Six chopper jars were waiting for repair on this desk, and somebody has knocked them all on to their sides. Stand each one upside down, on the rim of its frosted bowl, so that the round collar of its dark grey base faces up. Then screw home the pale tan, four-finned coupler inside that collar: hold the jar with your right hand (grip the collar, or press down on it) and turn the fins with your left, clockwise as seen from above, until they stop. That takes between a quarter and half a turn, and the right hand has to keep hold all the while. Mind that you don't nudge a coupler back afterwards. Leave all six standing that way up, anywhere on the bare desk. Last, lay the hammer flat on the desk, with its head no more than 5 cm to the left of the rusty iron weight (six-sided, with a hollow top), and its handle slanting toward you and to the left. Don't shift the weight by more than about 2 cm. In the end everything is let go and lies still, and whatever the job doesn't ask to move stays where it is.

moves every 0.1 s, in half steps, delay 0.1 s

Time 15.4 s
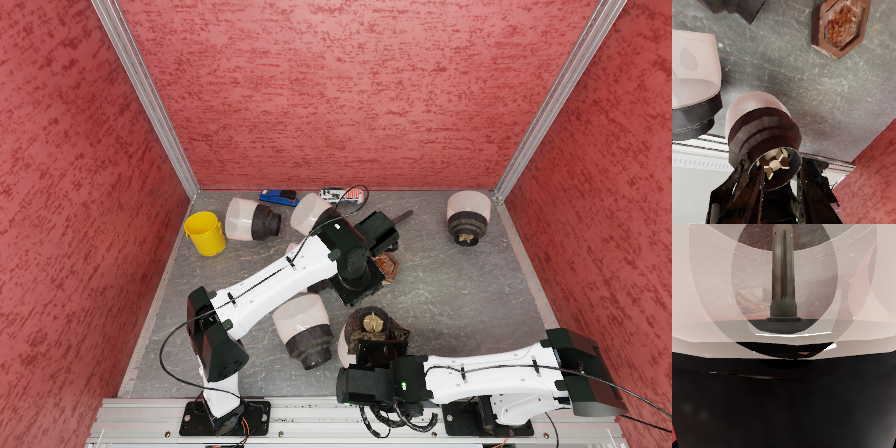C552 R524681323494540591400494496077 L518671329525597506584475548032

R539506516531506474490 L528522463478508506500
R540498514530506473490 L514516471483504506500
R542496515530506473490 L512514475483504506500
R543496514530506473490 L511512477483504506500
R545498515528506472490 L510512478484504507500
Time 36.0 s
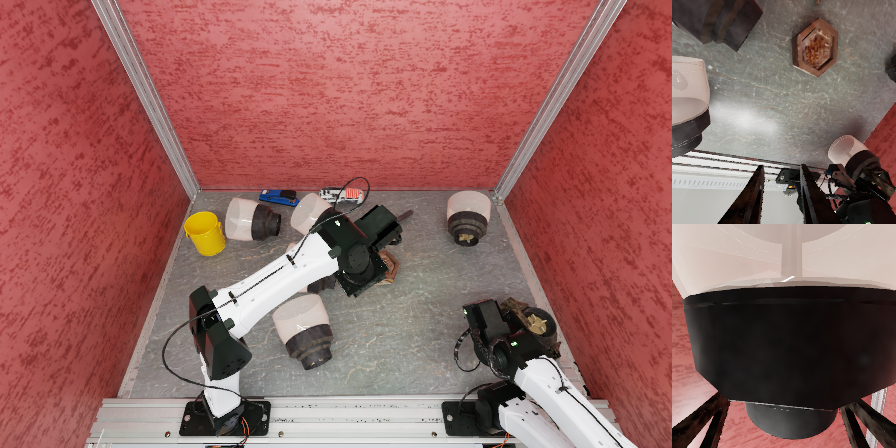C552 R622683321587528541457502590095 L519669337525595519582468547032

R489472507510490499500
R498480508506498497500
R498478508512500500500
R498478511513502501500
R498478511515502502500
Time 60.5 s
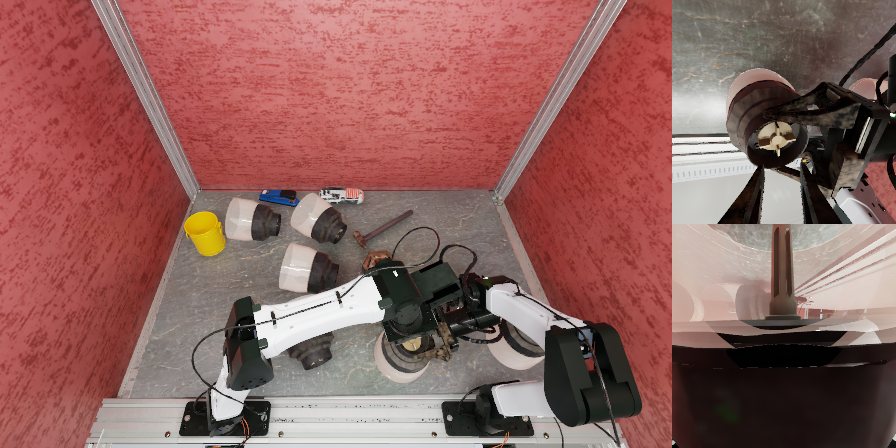C552 R542685313406528479524509403074 L543676312531595510592468521032

R501504491492500498490 L505520487500506504500
R501504494494500499490 L504520489499506506500
R500502496 L503520490499506506500
R500502496 L503518490499506506500
R500502496 L501514491498504503500
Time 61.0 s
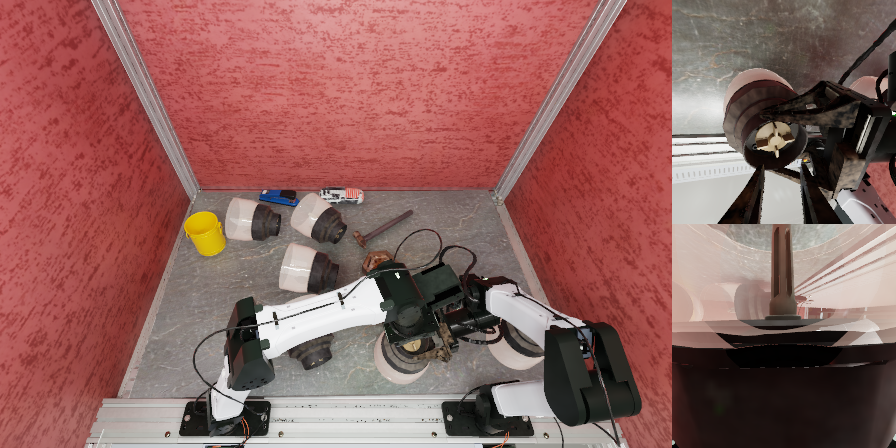C552 R542685313406527479524508403074 L543677312530595509593469520032

R500502496 L500506493
R500502496 L498502496
R500502496
R500502496
R500502496
R500502496
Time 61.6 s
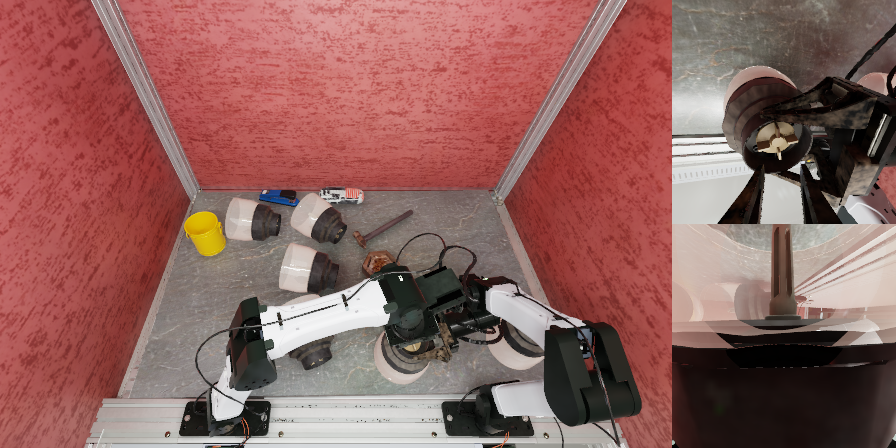C552 R542685313406527479524508403074 L543679311529595508594470518032

R500502496 L500496500
R500502496 L500496500
R500502496 L500496500
R500502496 L500496500
R500502496 L500496500
R500504496 L500494500512534503500
R500508496 L500494500523568504500
R500508496 L500496500531596506500
R502506497 L499496502536612509500
R502506497 L502506504529598510500
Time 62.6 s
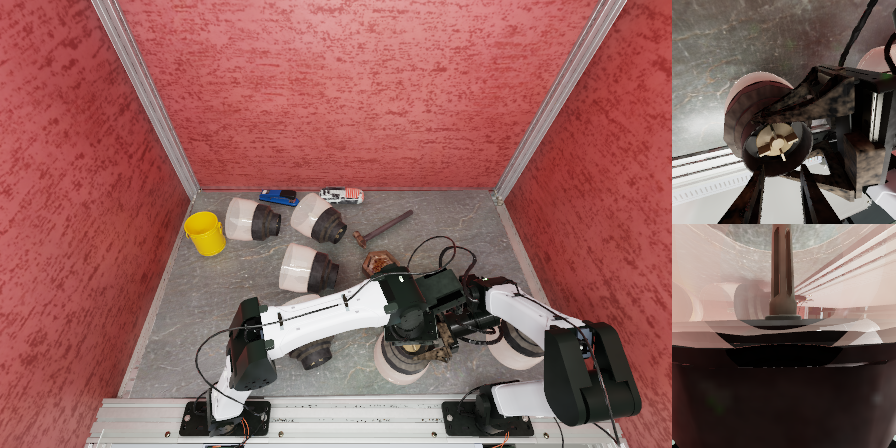C552 R542685313406527479524507403074 L543679311529596508595472488032

R502506497 L506518506523580511500
R502506497 L506528506515550511500
R502506497 L506536506507530511500
R502506497 L506538506503516511500
R502506497 L506532506501508510500
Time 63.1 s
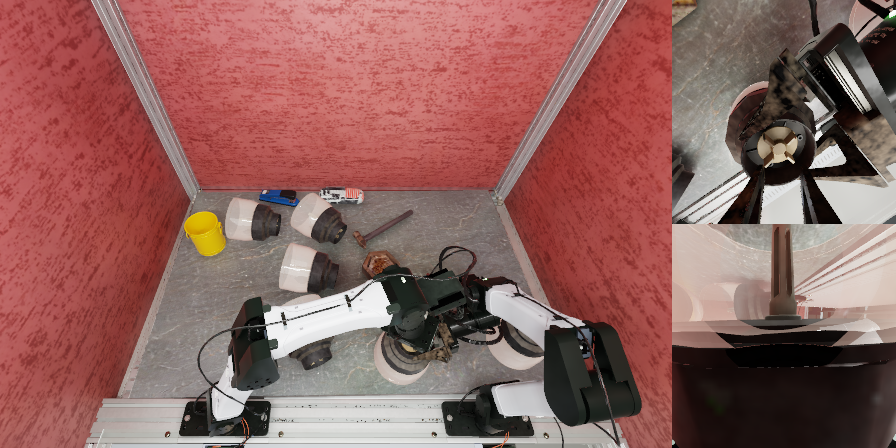C552 R542685313406527479524507403074 L543681311527596507584480450032

R502506497 L504530505499504509500
R502506497 L504526505499502506500
R500506496 L504526505499500506500
R502506497 L504528505498500508500
R502508497 L503530506498500508500
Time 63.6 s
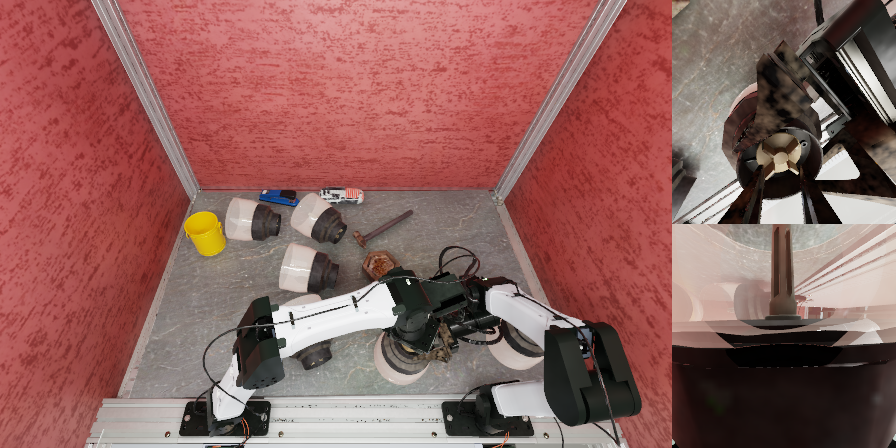C552 R542685313406527479524507403074 L543684312524597506583482448032

R502506497 L501524505499500506500
R502506497 L501516505
R502506497 L501510505
R500506496 L501510505
R502506497 L501510505
R502506497 L501510505
R502506497 L501510505
R502506497 L502508504
R502506497 L502508501
R502506497 L502508501
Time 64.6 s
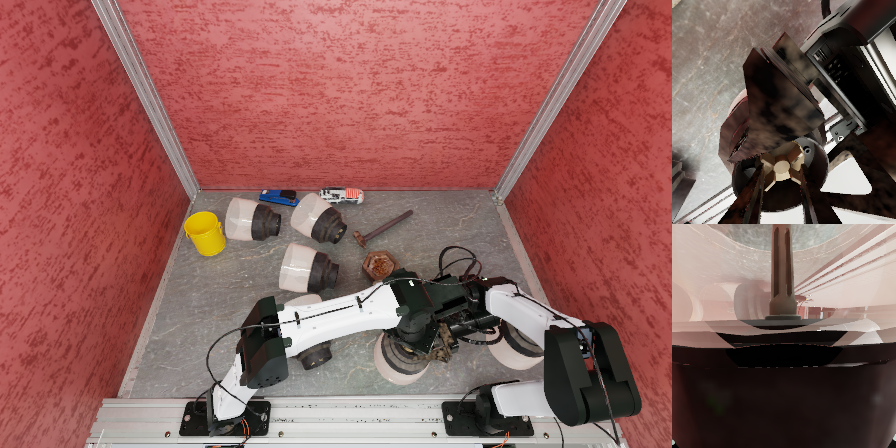C552 R542685313406527479524507403074 L544687312522597505583484447032

R502506497 L502508501
R502506497 L502508501
R500506496 L500508500
R502506497 L500508500
R502506497 L500508500
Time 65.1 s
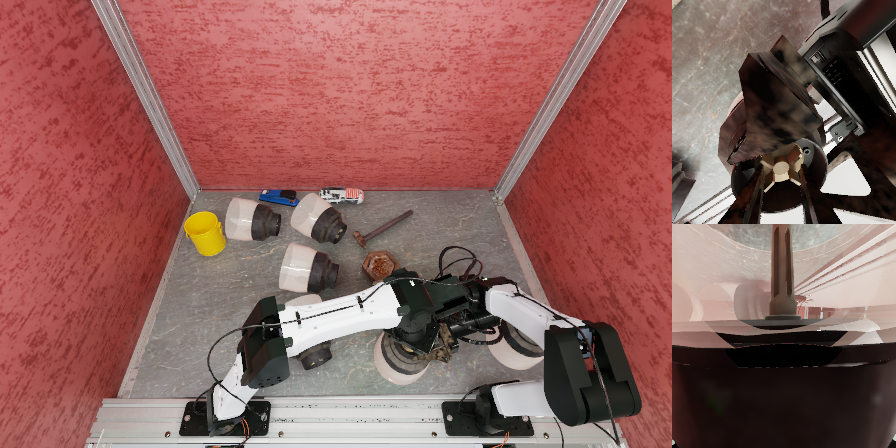C552 R542685313406527479524507403074 L544687312522597505583484447032

R502506497 L500508500
R502506497 L500508500
R502506497 L500508500
R502506497 L500508500509540505500
R502506497 L500508500518580506500
R502506497 L500506500525612508500
R502506497 L500506500529630510500
R500506496 L500506500532638509500
R502506497 L500506500532642509500
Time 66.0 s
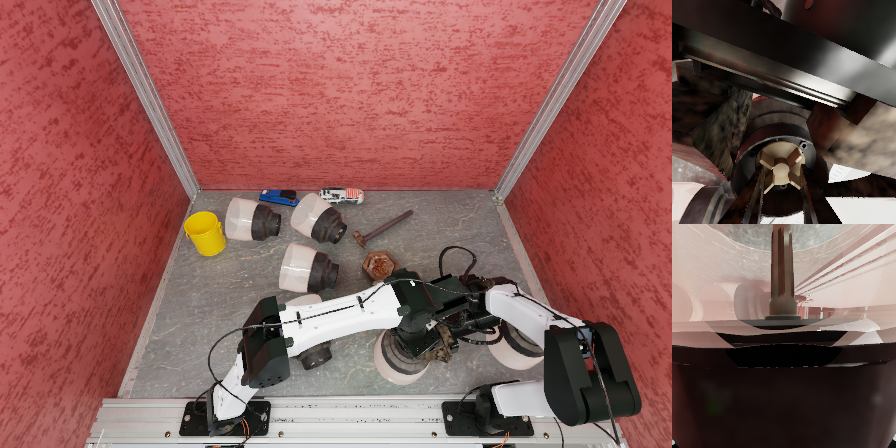C552 R542685313406527479524507403074 L544687312522598505547494412032

R502506497 L497504501533644510500
R500506496 L498502499533646510500
R500506496 L496502500533646510500
R500506496 L495502501533646510500
R502506497 L495504501531628511500
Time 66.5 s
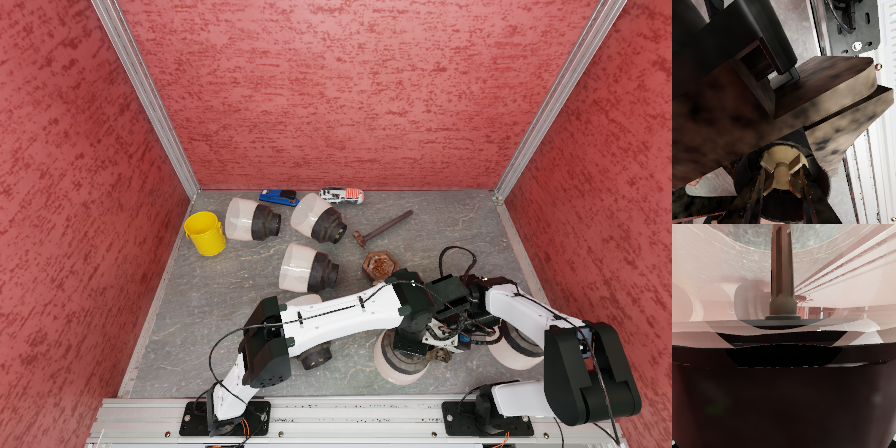C552 R542685313406527479523507403074 L546687313522598504464511407032

R500506496 L495506501527612509500
R500506496 L495506501521586508500
R500506496 L495506504518568506500
R500506496 L495506504513544505500
R500506496 L495506501507526504500
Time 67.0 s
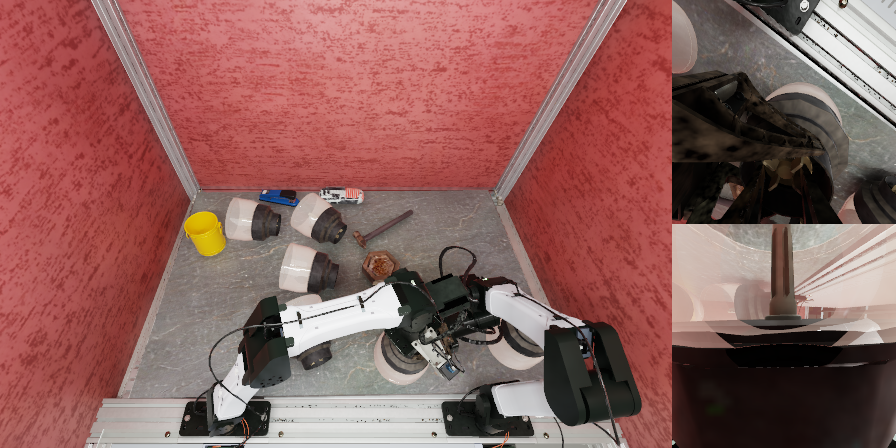C552 R542686313406527479523507403074 L547686313521598504419520444032

R500506496 L493506500504514505500
R501506494 L493506500502510504500
R501506494 L493508500502510504500
R501506494 L493508500502510504500
R501506494 L494508499502508504500
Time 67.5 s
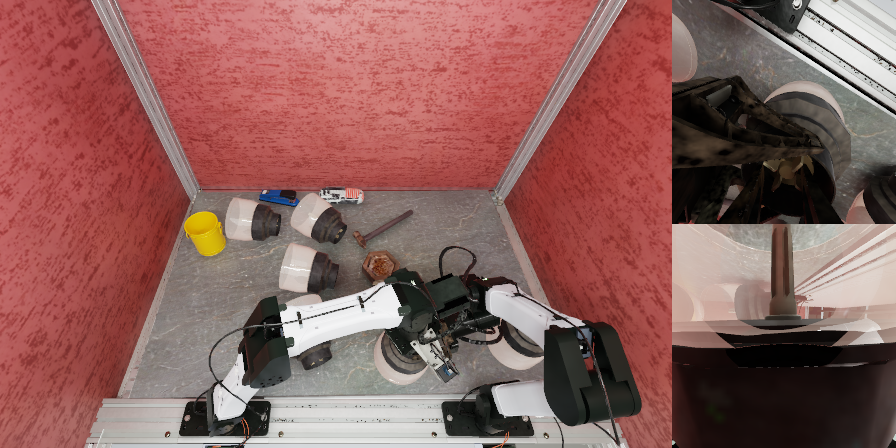C552 R542686313406527479523507403074 L547686313521598505416521449033

R501506494 L492508498502508504500
R501506494 L491508499502506504500
R501506494 L493508500502506504500
R501506494 L493508500501506505500
R501506494 L493506500501506505500
R501506494 L493508500501506505500
R501506494 L493508500504514505500
R501506494 L493506500506524506500
R501506494 L493508500506522506500
R501506494 L492506502504516505500
R501506494 L490508501504510505500
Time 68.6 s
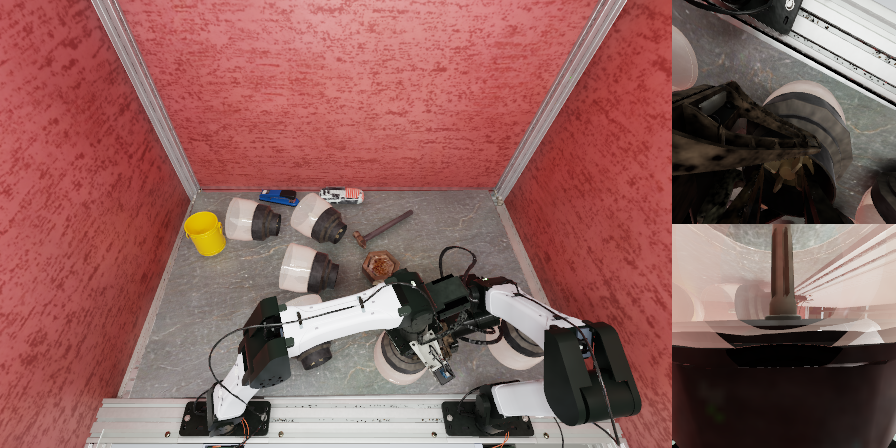C552 R542686313406527479523507403074 L547686313522598504413521456033

R501506494 L490508501501508505500
R501506494 L490508501501506505500
R501506494 L490508501501506505500
R501506494 L490508501501506505500
R501506494 L490508501501506505500
R501506494 L490508501501506505500
R501506494 L490508501501504505500
R501506494 L490508501501504505500
R501506494 L490508501501504505500
R501506494 L490508501501504505500
R501506494 L490508501504514505500
R501506494 L490508501506522506500
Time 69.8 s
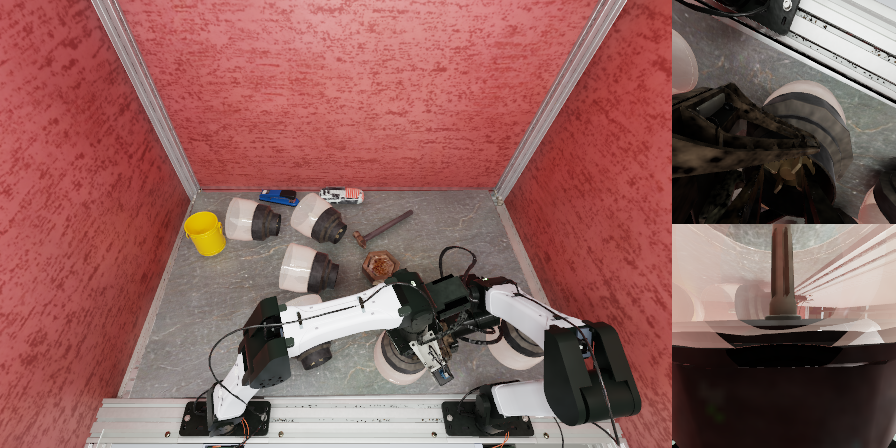C552 R542686313406527479523507403074 L547686313522598504412521457033

R501506494 L490508501506522506500
R501506494 L489508503504514505500
R501506494 L489508503503508506500
R501506494 L488508505503504506500
R501506494 L488508505501502505500
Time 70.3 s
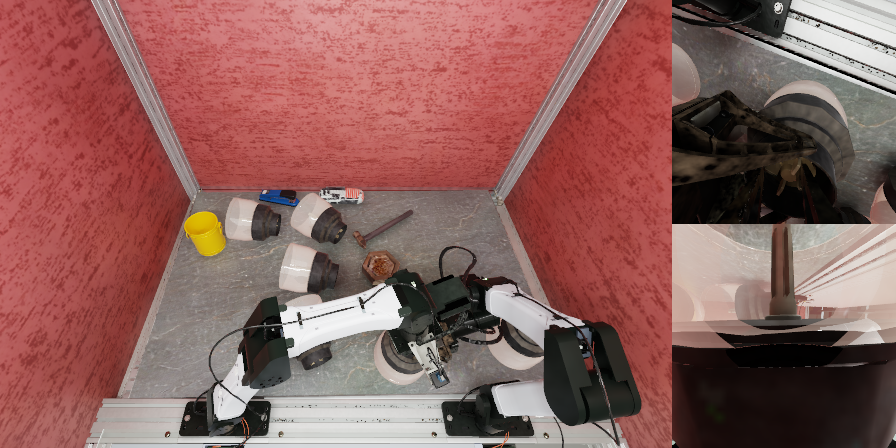C552 R542686313406527480523506403074 L548686312522597504409522466033

R501506494 L488506505501502505500
R501506494 L488506505
R501506494 L488506505
R501506494 L488508505
R501506494 L488506505
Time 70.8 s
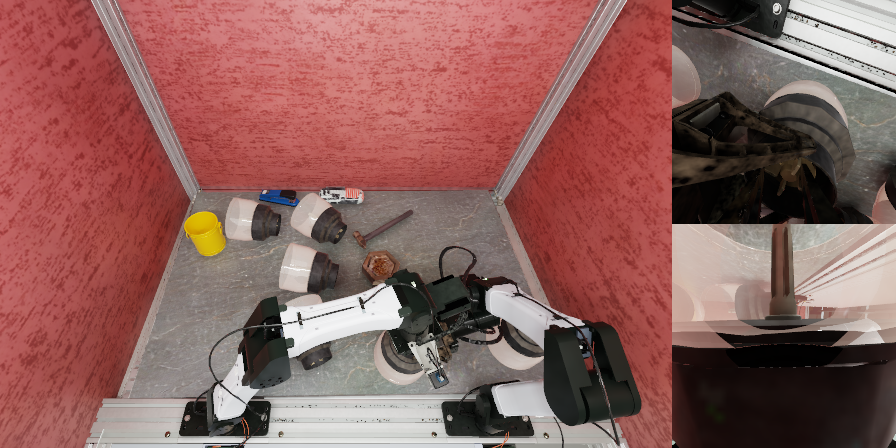C552 R542686313406527480523506403074 L548686312522597504408522467033

R501506494 L488506505
R501506494 L488506505
R501506494 L488506505
R501506494 L488506505503508506500
R501506494 L488506505506516506500
R501506494 L488506505506514506500
R501506494 L488506505503510506500
R501506494 L487506506503504506500
R501506494 L487506506501502505500
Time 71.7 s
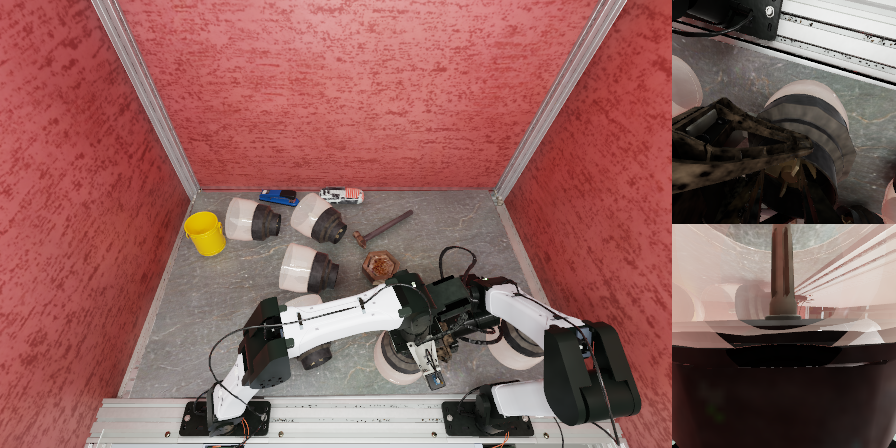C552 R542686313406527480523506403074 L548686312522597503406522474033

R501506494 L487506506501500505500
R501506494 L487506506501498505500
R501506494 L487506506501498505500
R501506494 L487506506501498505500
R501506494 L487506506501498505500
R501506494 L487506506501496505500
R501506494 L487506506501496505500
R501506494 L487506506501496505500
R501506494 L487506506501496505500
R501506494 L487500506502496504509
R501506494 L487494506503496502509
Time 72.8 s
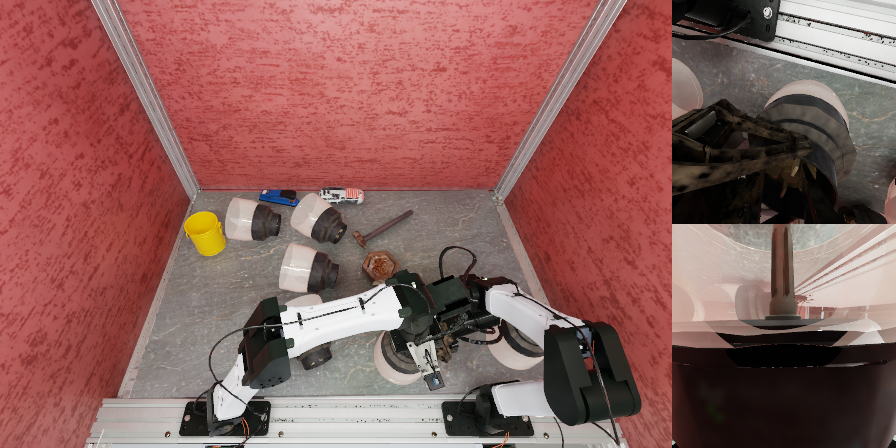C552 R542686313406527480523506403074 L548686311522597503406523476034

R501506494 L484472507504496498506
R501506494 L488450505504494489500
R501506494 L488426505507494483500
R501506494 L488404505509494477500
R501504494498498499522 L478396506508488479500
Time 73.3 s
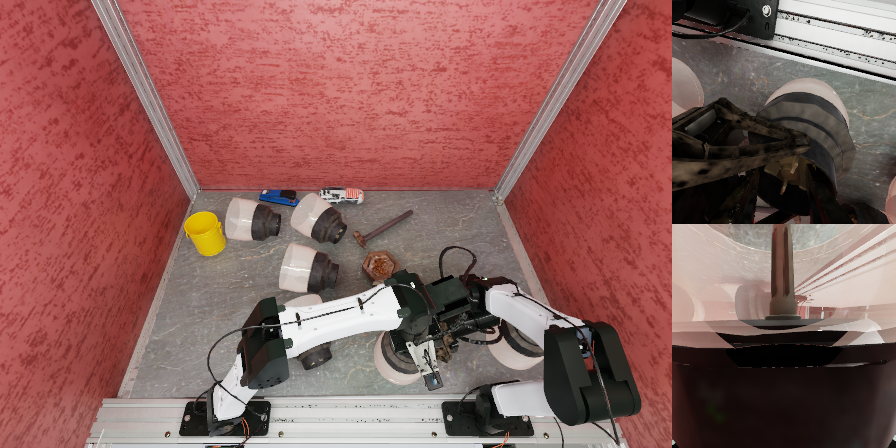C552 R542686313406527480523506403074 L548686312522597505406523477041

R501502494498498499522 L468390507506484478500
R500492496497498498517 L450400510502472480500
R499472506 L436414511499464481500
R506460510497516501500 L417432512497452482500
R514450515496528500500 L410444512495446481500
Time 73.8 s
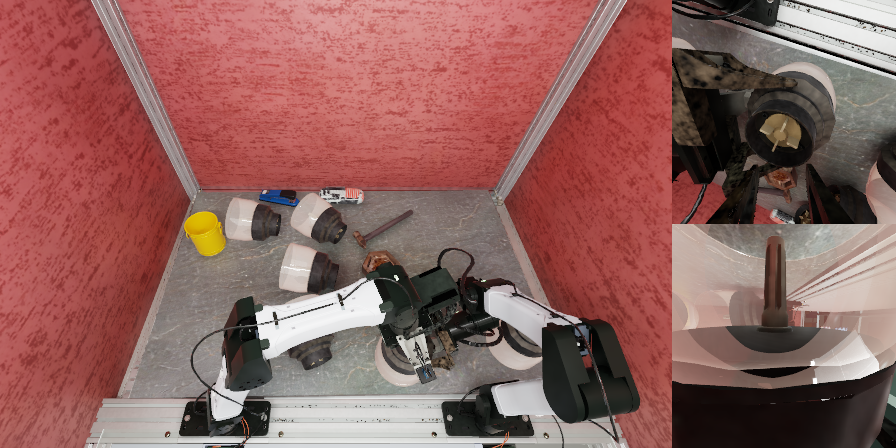C552 R542688311407530477526507404095 L540679314524597510408526469041

R513450514495528501500 L438444510496456479500
R517440519492538502500 L445442512498454476490
R520430521489544503500 L442446512498450476490
R518434520491540504500 L445452507499458478494
R514432520498528503500 L442446508500456477500
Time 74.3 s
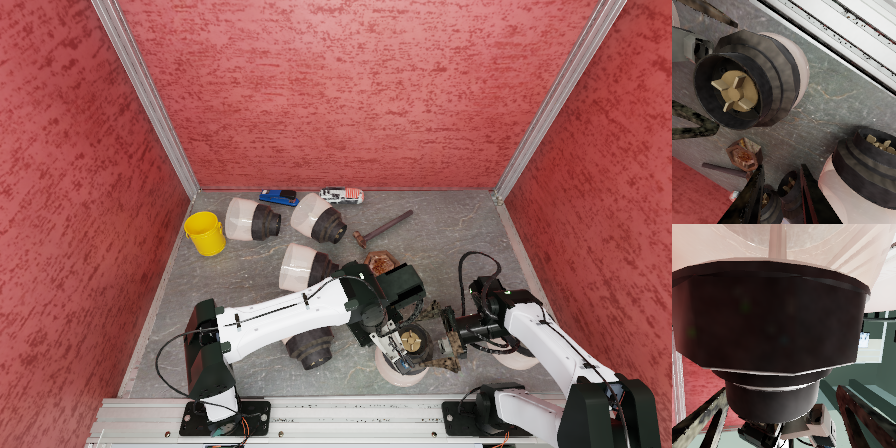C552 R546681312406533494509510401095 L524679317520597514419524447032

R508442518498516503500 L448446509501458478500
R507440520502512504500 L445450507500458479500
R506444517504508505500 L462450506500466479500
R500452512507502504500 L467452501500470479500
R497458510509498505500 L469456501502472480500
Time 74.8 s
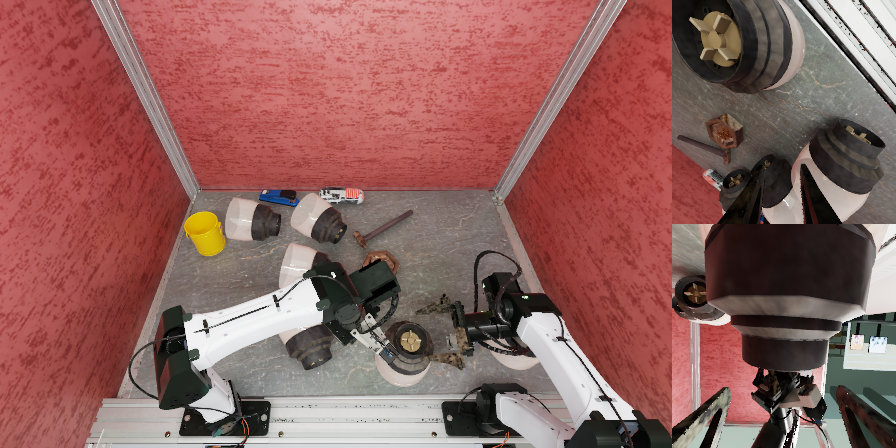C552 R548676313407535501502510401095 L514677319520596517431526433032

R494462510513496505500 L467458501501474482500
R494462510513496505500 L471456502502476480500
R495462509515496506500 L477454500502478480500
R494462510515496506500 L478456499501480482500
R494464510513496505500 L479456500501480482500
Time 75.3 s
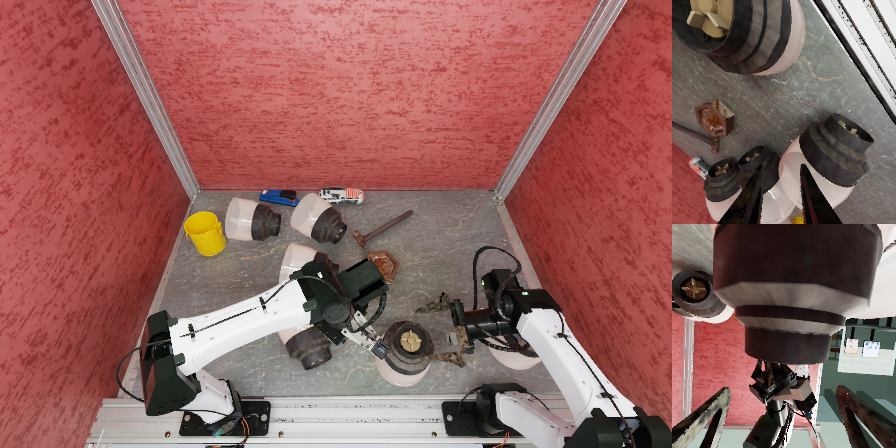C552 R547675314407537500506514401095 L508678320519596519438527426032

R494464510513496505500 L478458499501480482500
R496462511513498505500 L479460497503482483500
R497462510510500506500 L484458495503486483500
R497464510508502507500 L491458495503488483500
R495464509505502507500 L493458496503488483500
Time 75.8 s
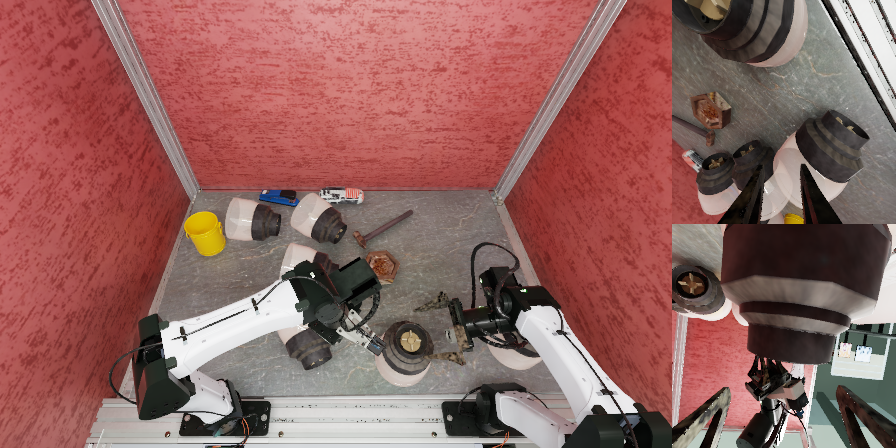C552 R547675314408538498510519402095 L506677320518596520442527423032

R497464510505502507500 L496458495502490485500
R496468507504502509500 L496458495502490485500
R496476502502502508500 L496462495502492485500
R497484501499502506500 L499470497503494488500
R497488501 L504480500501498491500
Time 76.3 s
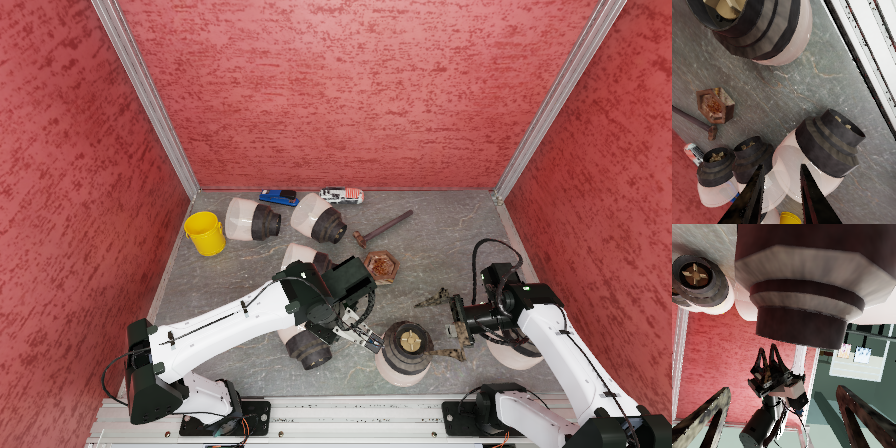C552 R547671315407537499510522403095 L504674320522595522446530421032

R499492502 L507492500
L507500500
L505502499
L504504498
L503504499
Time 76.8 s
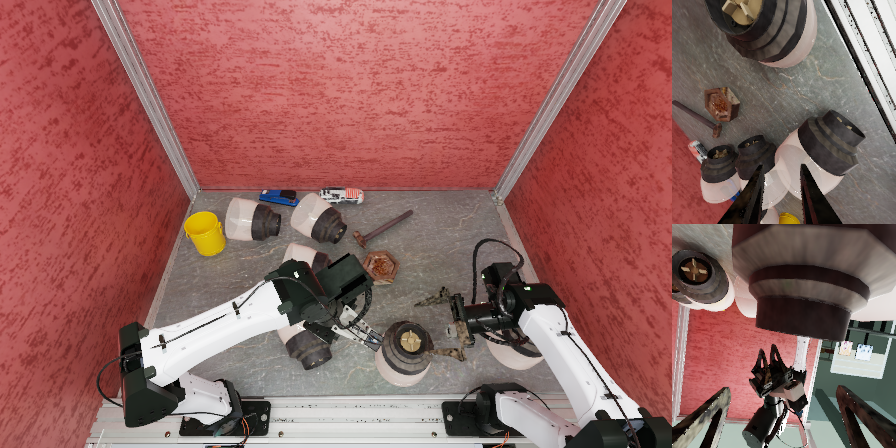C552 R546670315406535499509521403095 L504672320524594523448532421032

L502504501
L502504501
L502504501
L502504501
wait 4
R496500500511492497500 L471502506500486500500
R488496500525484494500 L441504510498472499500
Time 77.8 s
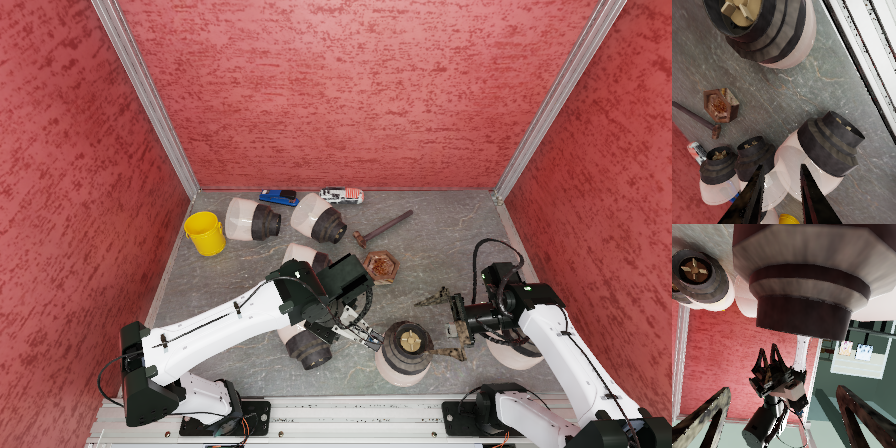C552 R546670315406535499509521403095 L505672320524594522448532421032

R488498500525482494500 L437504509498470499500
R487502502531478490500 L423498509498464496500
R486506504536478486500 L416498509498460496500
R488508505531480486500 L425504505496464500500
R486506508536478486500 L420506502496462500500
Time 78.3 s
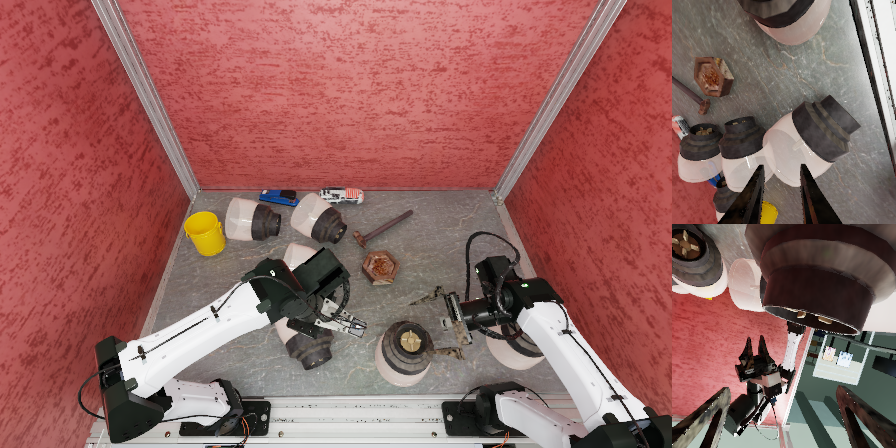C552 R543667313408538493521534408095 L493673323522594525465532412032

R482506511539478485500 L416506502496460500500
R485508510533480487500 L423508501495464501500
R481508512536478486500 L419504499496462500500
R477508516539478485500 L417504500496460500500
R477508516534480485500 L426508496495466501500
